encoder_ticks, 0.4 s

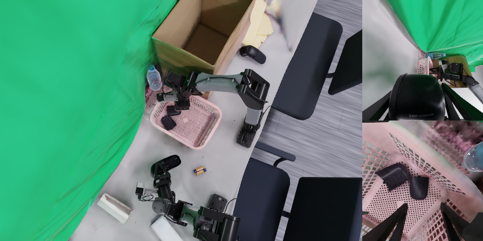R joints 5 102 70 -44 -6 -27, 368 -171 65, 23 15 -96, 54 -84 0, 68. L joints 9 85 12 53 53 -61, 306 149 104, 69 -69 -22, 0 -31 95, 76. Camera 171 189 1200, 12 -25 -96, -90 -44 0
2110,3203,2846,1546,1976,1742,68,2153,3012,2181,2654,2647,1354,76

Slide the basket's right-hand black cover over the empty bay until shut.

2119,3206,2829,1574,1977,1757,68,2153,3012,2181,2654,2647,1354,35
